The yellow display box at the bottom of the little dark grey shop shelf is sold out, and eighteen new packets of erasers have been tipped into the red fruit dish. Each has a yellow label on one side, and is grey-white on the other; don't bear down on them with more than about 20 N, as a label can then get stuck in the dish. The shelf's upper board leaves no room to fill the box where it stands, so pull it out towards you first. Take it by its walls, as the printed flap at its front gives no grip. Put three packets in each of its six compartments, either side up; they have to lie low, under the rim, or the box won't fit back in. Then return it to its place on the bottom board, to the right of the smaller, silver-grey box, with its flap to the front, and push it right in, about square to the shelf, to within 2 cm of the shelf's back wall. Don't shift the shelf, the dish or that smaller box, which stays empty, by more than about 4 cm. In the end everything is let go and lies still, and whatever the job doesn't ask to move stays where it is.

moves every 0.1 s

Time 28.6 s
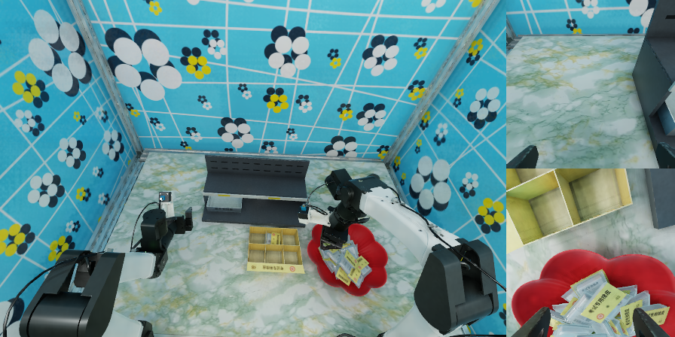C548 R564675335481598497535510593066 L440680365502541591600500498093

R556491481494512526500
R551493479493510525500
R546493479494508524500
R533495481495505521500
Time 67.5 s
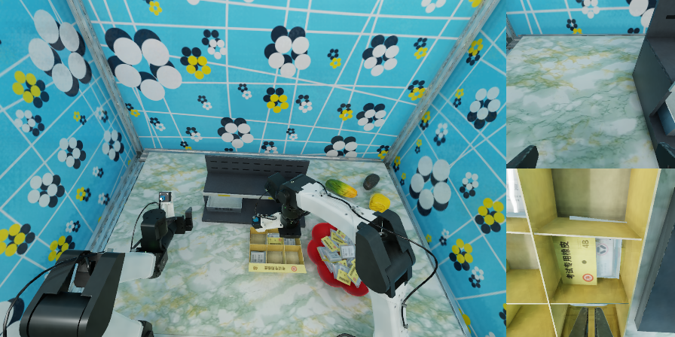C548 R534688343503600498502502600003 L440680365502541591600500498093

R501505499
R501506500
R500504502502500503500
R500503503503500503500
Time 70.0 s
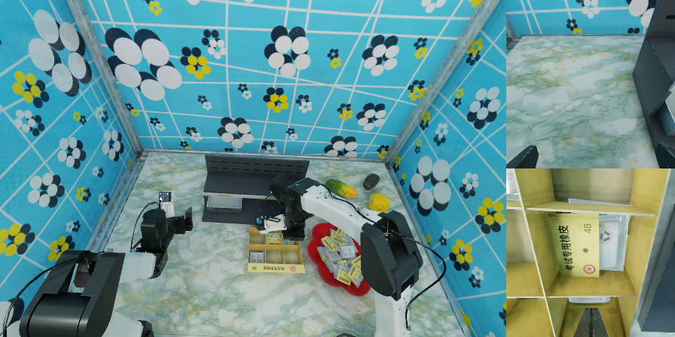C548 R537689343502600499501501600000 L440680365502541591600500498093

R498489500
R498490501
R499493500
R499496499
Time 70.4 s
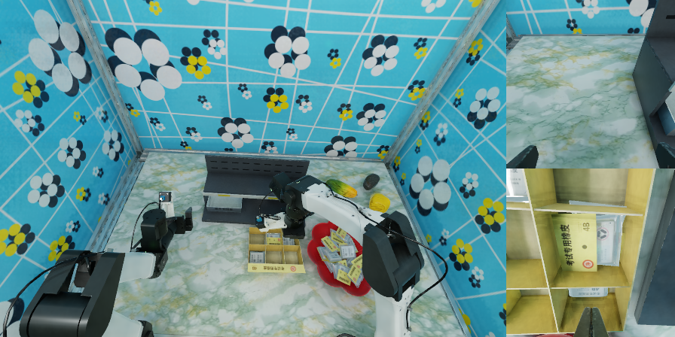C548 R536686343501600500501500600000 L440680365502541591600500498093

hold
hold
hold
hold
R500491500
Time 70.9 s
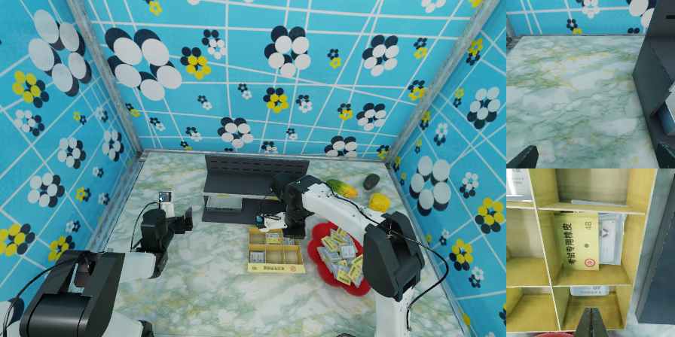C548 R536686343501600499501501600000 L440680365502541591600500498093

R501481500
R511475497503499501500
R522475492505499502500
R545481484509497504500
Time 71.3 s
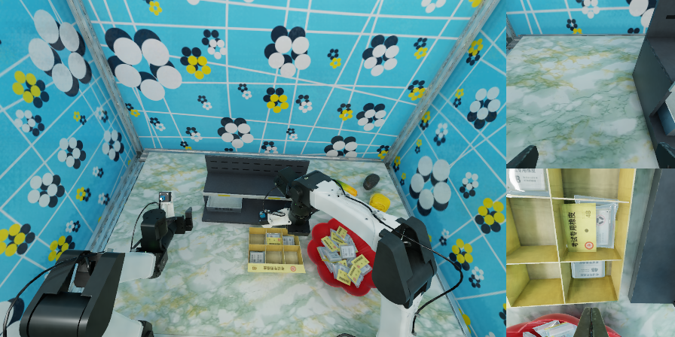C548 R540678342498600504501496600000 L440680365502541591600500498093

R561490480512495505500
R571498479516493506540
R571499484520491508540
R566503488521490509540
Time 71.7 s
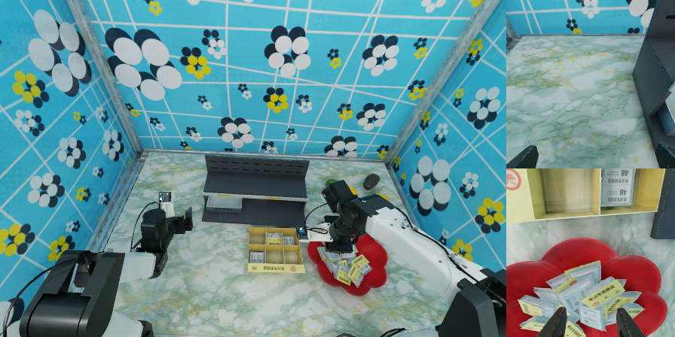C548 R565674330492598517501483599043 L440680365502541591600500498093

R562505491521488509525
R548508495518487507517
R538511497516487506505
R519514503511487504500
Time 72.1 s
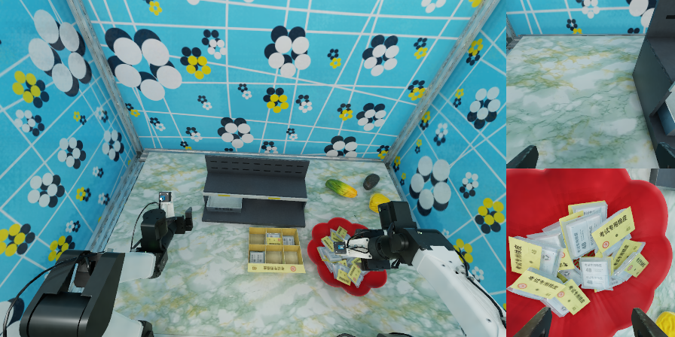C548 R584674325485593534500466594064 L440680365502541591600500498093

R507517506508489503500
R499514508505491502500
R497511507503494501500
R498509506502497501500
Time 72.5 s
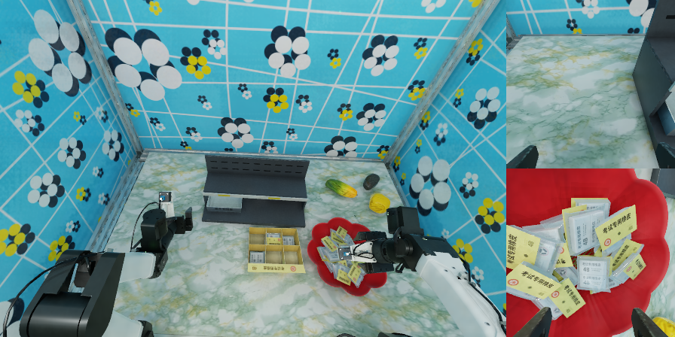C548 R585676326481591537493461592064 L440680365502541591600500498093

R499509505
R499510503
R500510502
R500509501
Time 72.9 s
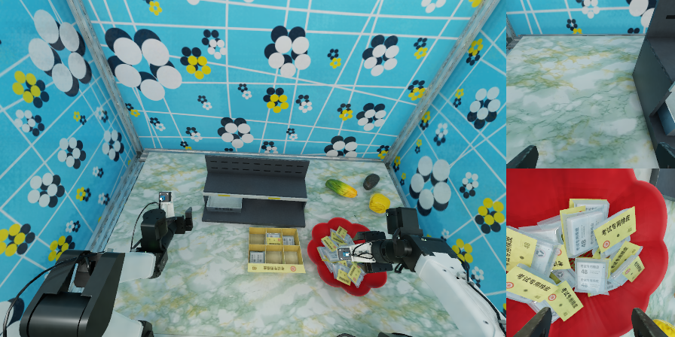C548 R585677326480591538492460591064 L440680365502541591600500498093

R500506502
R500503501
hold
hold
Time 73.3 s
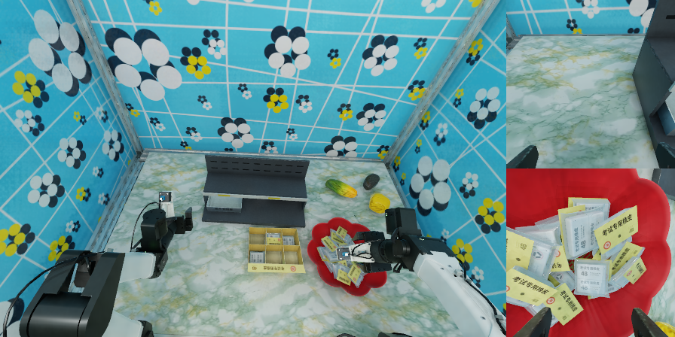C548 R585678327480590538492460591064 L440680365502541591600500498093

hold
hold
R502501499497506500506
R503501499494512500506
R507502498488525501500
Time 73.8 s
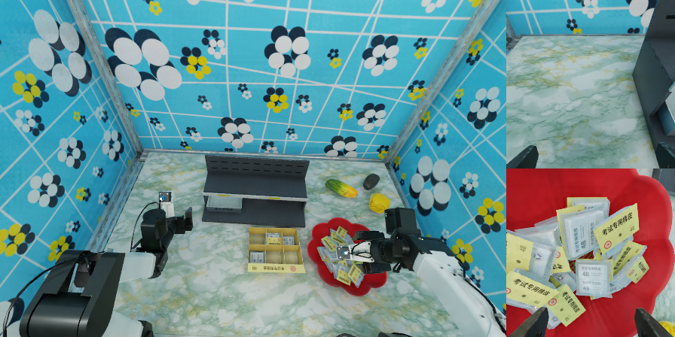C548 R585679327481591536498463593069 L440680365502541591600500498093

R512502497484537500500
R515499498481546500500
R517497498479551499500
R518498496478554499500
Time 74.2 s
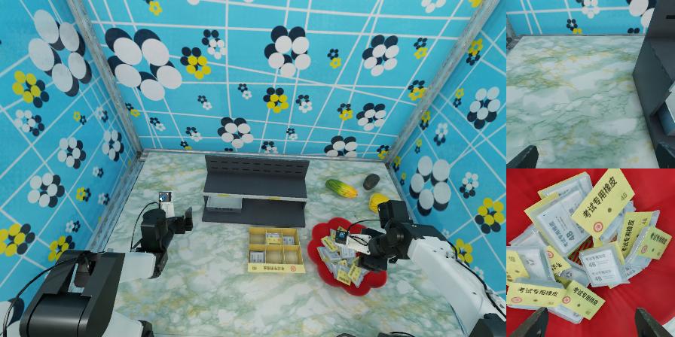C548 R588681327490597523536482591069 L440680365502541591600500498093

R517498494477555499500
R515498491478551498500
R514498491480547498500
R512497490484537497500
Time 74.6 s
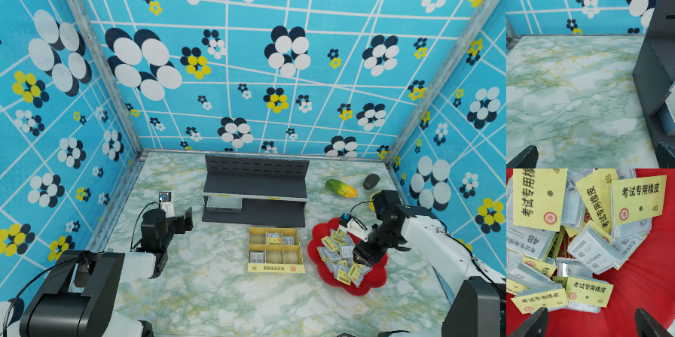C548 R591682327495600507574499568069 L440680365502541591600500498093

R510496491488528497500
R508495492492518497500
R507494495495510497500
R505494496497506497500
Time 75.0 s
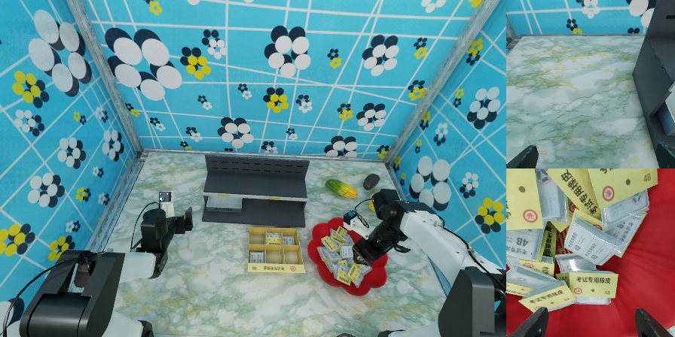C548 R592682325495600501584504554069 L440680365502541591600500498093

R505494498498503497500
R505494499498502497500
R505494499498502497500
R504495499498501497500
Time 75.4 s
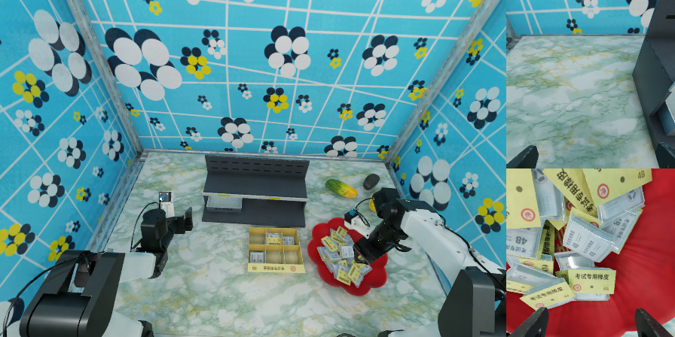C548 R593681325497600500585503552069 L440680365502541591600500498093

R503498498
R502500498
hold
hold
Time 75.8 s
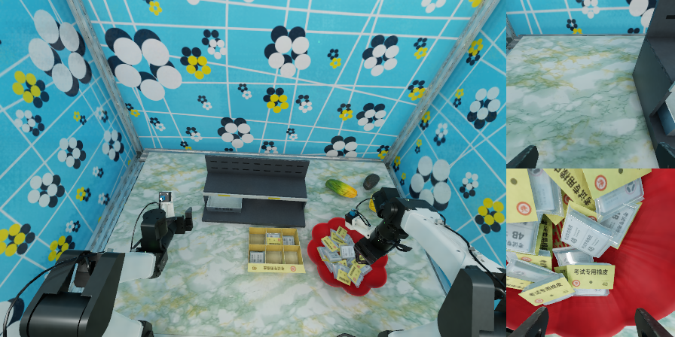C548 R593681324498600498585503552069 L440680365502541591600500498093

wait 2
R499507500503500501500
R500514500504500502500
R500522499505500502500
R500525498505500502500
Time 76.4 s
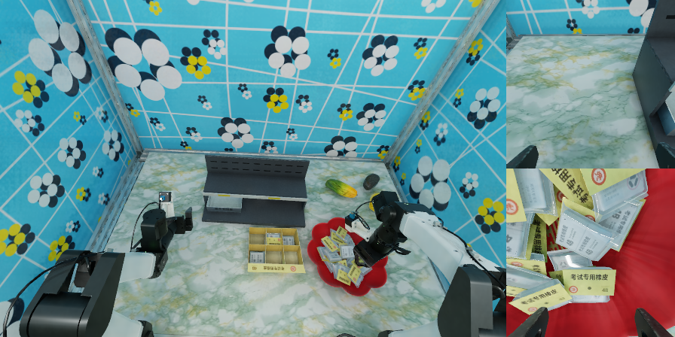C548 R594685323498600498586503551069 L440680365502541591600500498093

R498523502505500502500
R498521505505499502500
R497520505505499502500
R497521503503499502500
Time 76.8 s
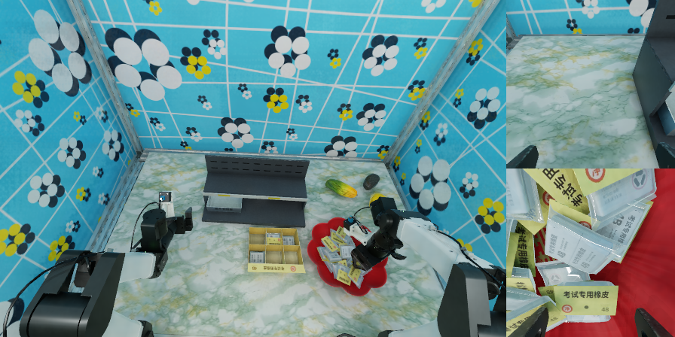C548 R594691324498600502586501551069 L440680365502541591600500498093

R497516500
R497511500
R496509496
R496508494
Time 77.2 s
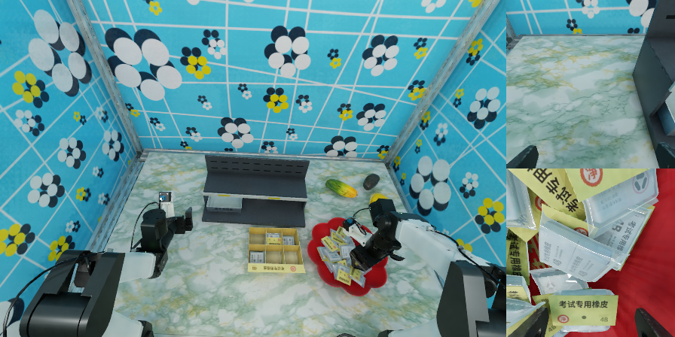C548 R594692325498600503586500551069 L440680365502541591600500498093

R496508493499499502495
R496507493499499502495
R496507494499499502494
R496506494499499502494
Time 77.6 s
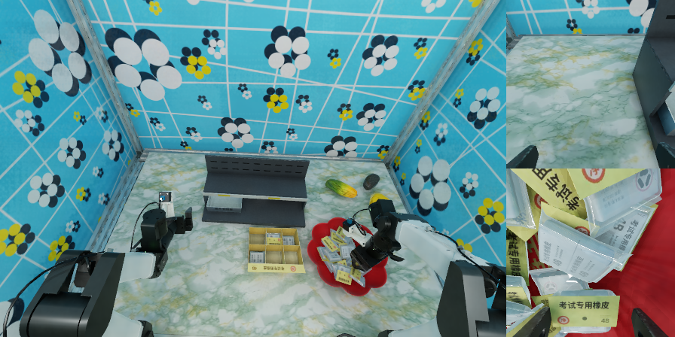C548 R594693325498600503586500551063 L440680365502541591600500498093

R496506494499499502494
R497505496500499502494
R497502498500499502494
R498500500501499502494
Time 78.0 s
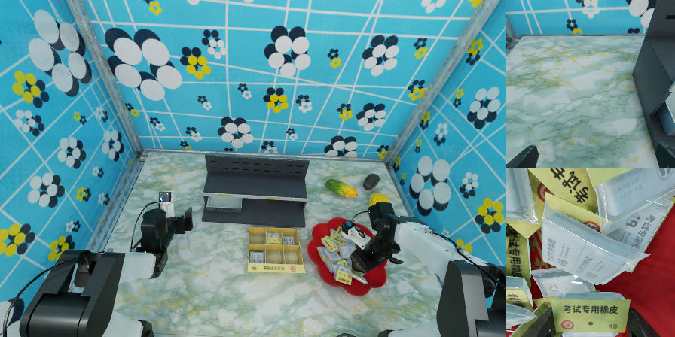C548 R593694323497600502586502551054 L440680365502541591600500498093

R499499501501499501494
R500499501501500500494
R501499501501500500494
R501499500500500500494
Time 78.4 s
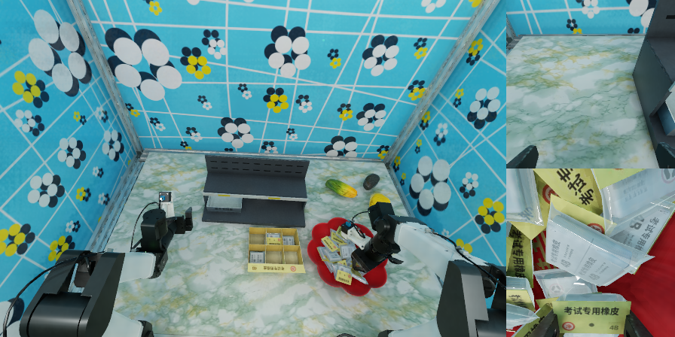C548 R593694323496600502586502552048 L440680365502541591600500498093

R501499500500500500494
R501499500500500500495
R501499501500500500495
R501499501501500500507
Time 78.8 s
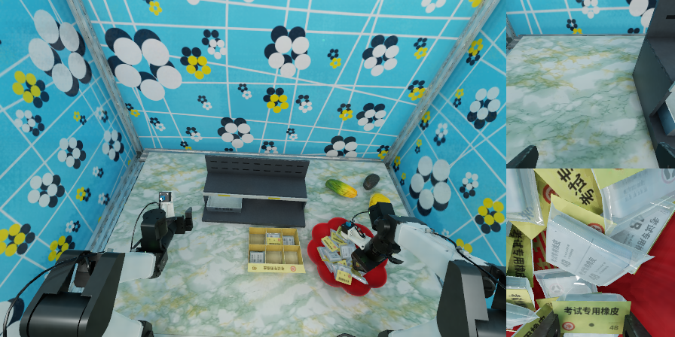C548 R593694323496600502586503552046 L440680365502541591600500498093

hold
hold
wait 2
R500490500
R500482499500499499500
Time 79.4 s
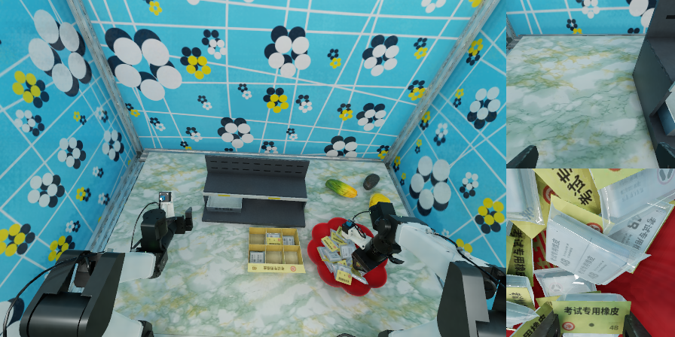C548 R593693323495600503586502552046 L440680365502541591600500498093

R496466501500492498500
R493454502499485498500
R483453502499479497500
R474460497497474496500
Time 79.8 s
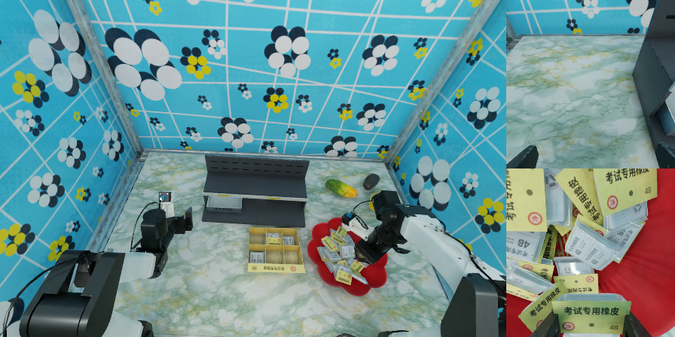C548 R590681326496600506578500563046 L440680365502541591600500498093

R456477493495469495500
R444489494495467494500
R433498497495465494500
R429504501496464493500
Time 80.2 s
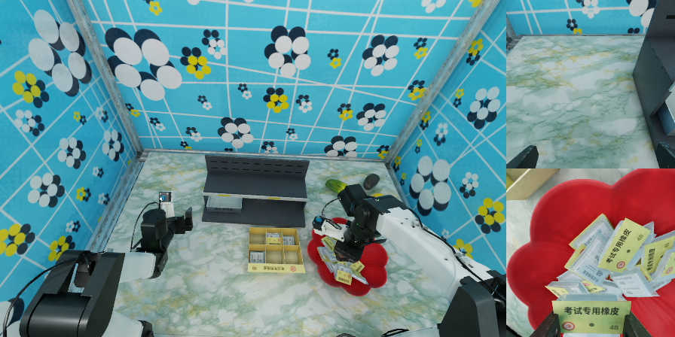C548 R570677325498600502549500587046 L440680365502541591600500498093

R432506504497466493500
R435505505499468493500
R446504506499473494500
R454505505499478494500
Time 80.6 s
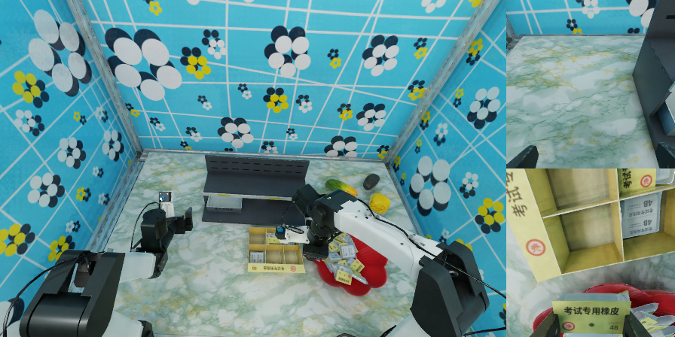C548 R548679327501600500516500599046 L440680365502541591600500498093

R467509504499484495500
R475512502499487495500
R484514501500492496500
R486514503501495497500
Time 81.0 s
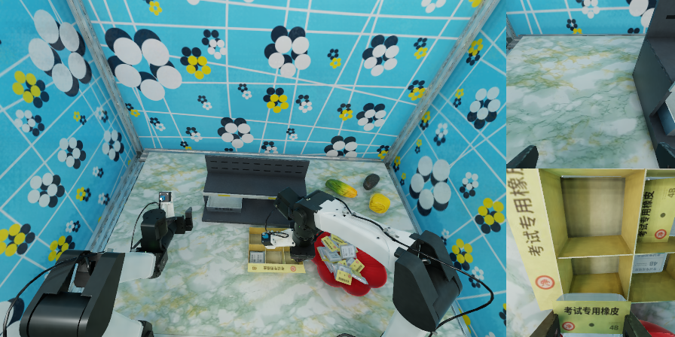C548 R540682327503600499504501600046 L440680365502541591600500498093

R490510504501497498500
R494507504501498498500
R496505503500498497500
R497504503
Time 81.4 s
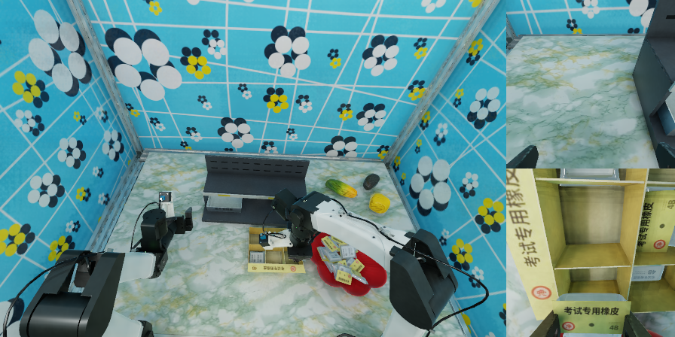C548 R539684327503600499503501600046 L440680365502541591600500498093

R497504502
R497503502
R497502501
R499500501
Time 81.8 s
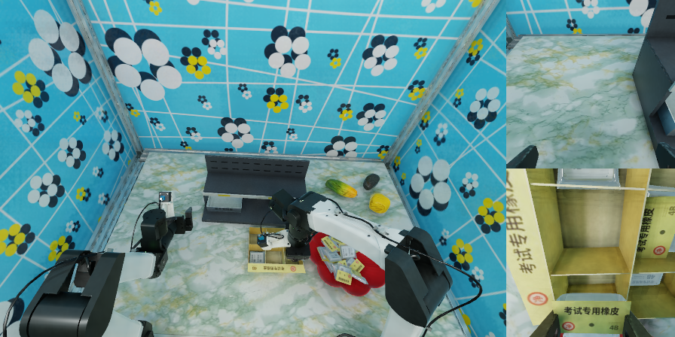C548 R538685328505600499502500600046 L440680365502541591600500498093

hold
hold
R502500498
R501501498
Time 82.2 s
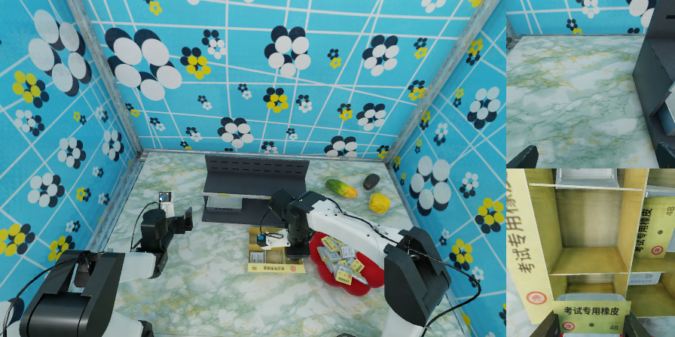C548 R538684328506600500502500600046 L440680365502541591600500498093

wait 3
R499503499
R498505499500499500500
R498507499
R499508499
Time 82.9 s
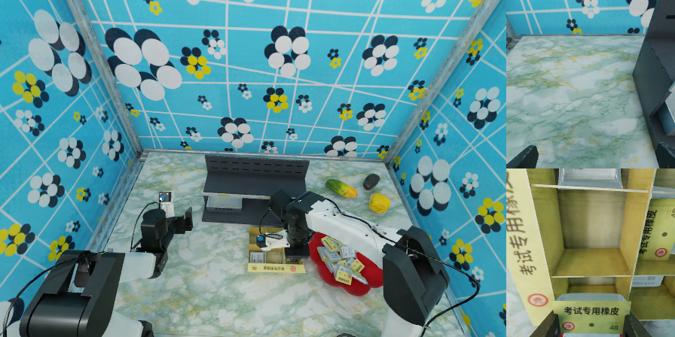C548 R538685328506600499501501600046 L440680365502541591600500498093

R500507500
R501507499
R501506498500500500514
R501506498500500500509
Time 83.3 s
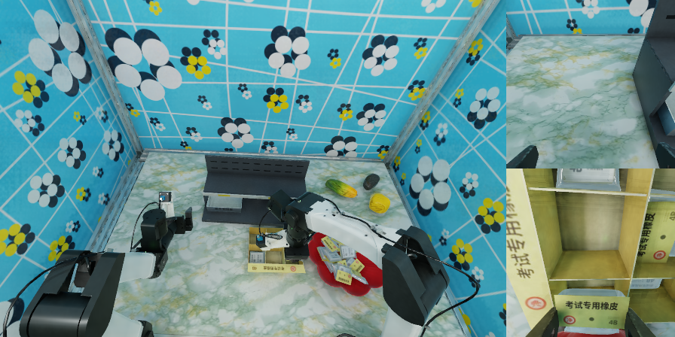C548 R538685328506600500501500600054 L440680365502541591600500498093

R501506498
R501505498
R501504498
hold
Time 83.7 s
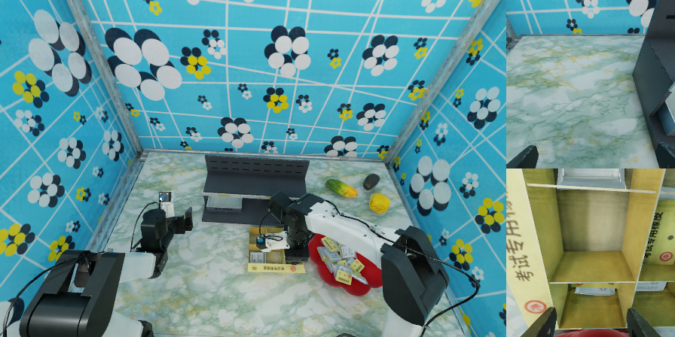C548 R538686328506600499501501600056 L440680365502541591600500498093

hold
R500492500
R500484500
R504476499501505502500
R508469497501510503500
R518468494502522507500
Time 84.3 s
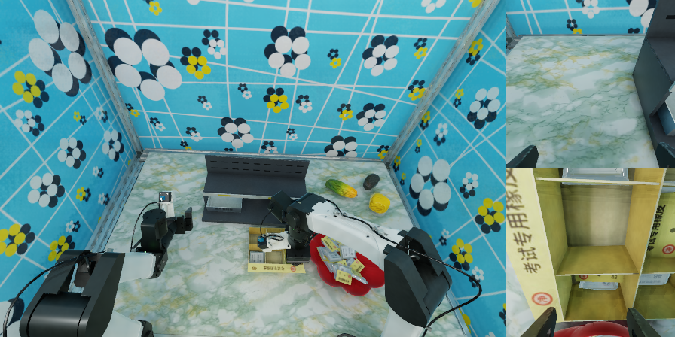C548 R539684327506600499504501600056 L440680365502541591600500498093

R527470491503533511500
R536478486501544513500
R537486484500550515500
R533489486501552517500
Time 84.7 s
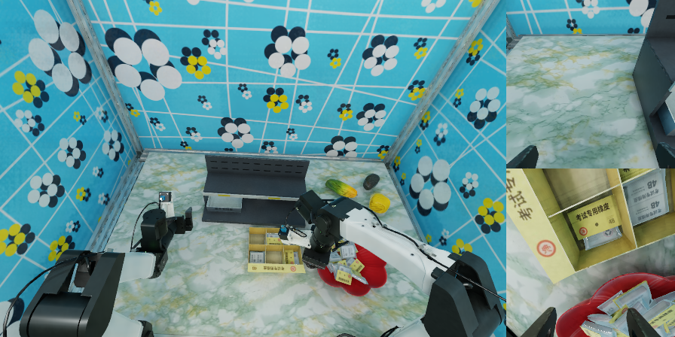C548 R552679321497600501543501590056 L440680365502541591600500498093

R532490487502554518500
R531490489503554518514
R530490490503554518514
R529492491503554519509
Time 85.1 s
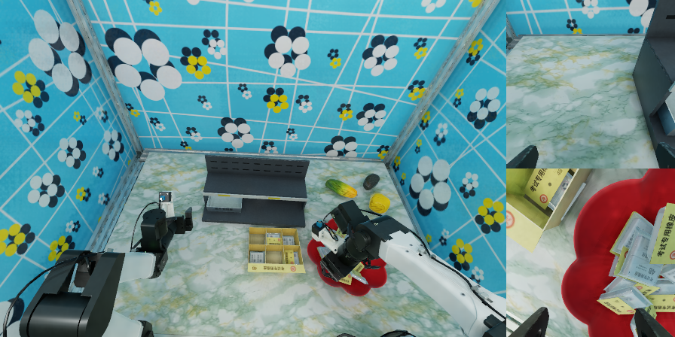C548 R565678314487599508583507556069 L440680365502541591600500498093

R530493491503554519500
R528494492503551518500
R527494493504549517500
R521497497503541516500
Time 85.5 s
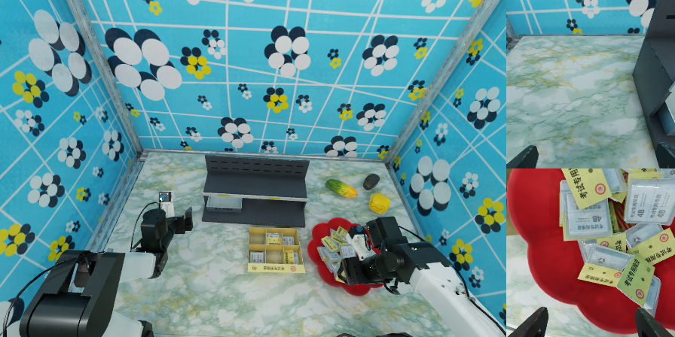C548 R577678309481596520598518508069 L440680365502541591600500498093

R517499499503535514500
R508501504503524511500
R502502507504516509500
R498498509504509506500
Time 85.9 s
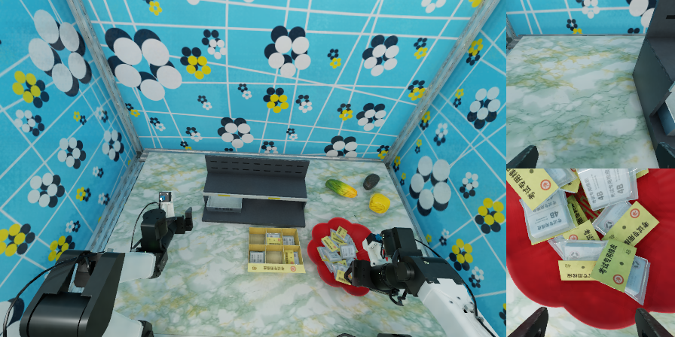C548 R581681307480595524596524484069 L440680365502541591600500498093

R497495510505506505500
R497492510505504504500
R497493509505503504500
R497493508504502504500
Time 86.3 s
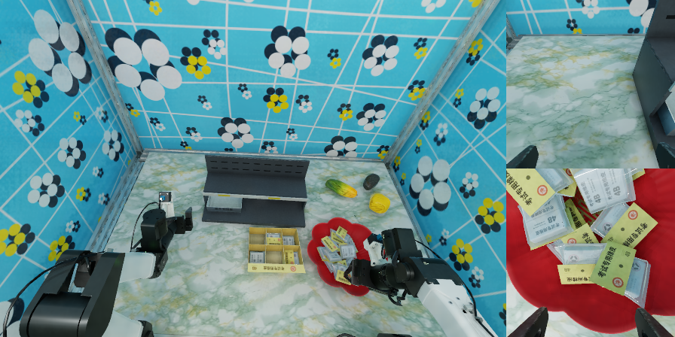C548 R581681308479594525595526482069 L440680365502541591600500498093

R497493507504502503500
R498494506503502503500
R499495505503501502500
R500496504
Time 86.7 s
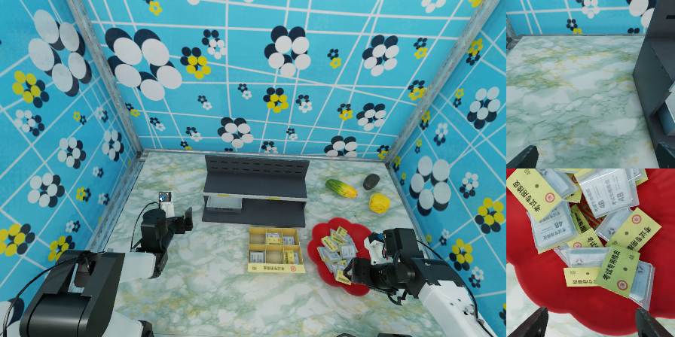C548 R580680309477593528594529481069 L440680365502541591600500498093

R500497503
R500497502
R500498502
R501498502
R501498502
R500498501
R500498501
R500498501
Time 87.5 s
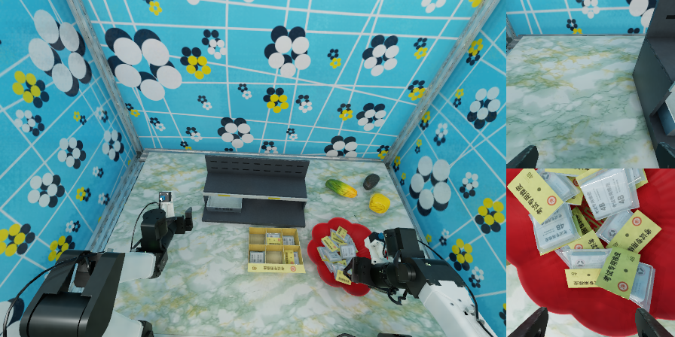C548 R580680309477593529594529480069 L440680365502541591600500498093

hold
hold
hold
hold
R503500501495501499495
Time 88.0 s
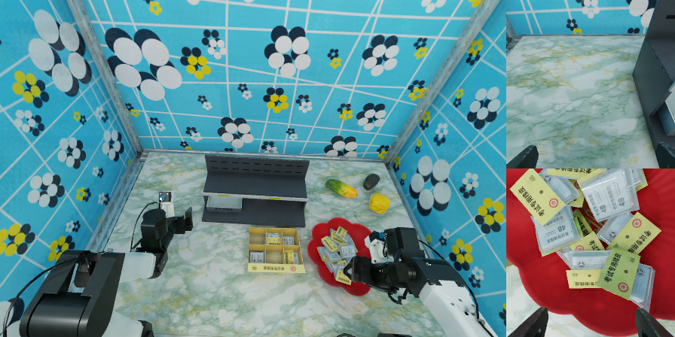C548 R580679310477593529594529481069 L440680365502541591600500498093

R505499503490503499495
R510498506478507499494
R515500505469510499500
R519502503460513498500
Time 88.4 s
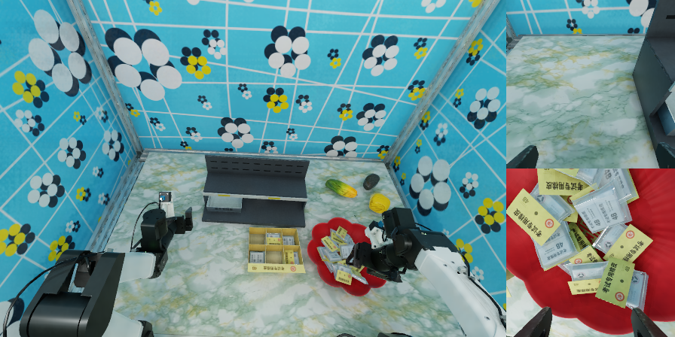C548 R583677316477596513592526471063 L440680365502541591600500498093

R521503497456514498500
R519500492459513498500
R516500486461512498500
R511499478467509498500
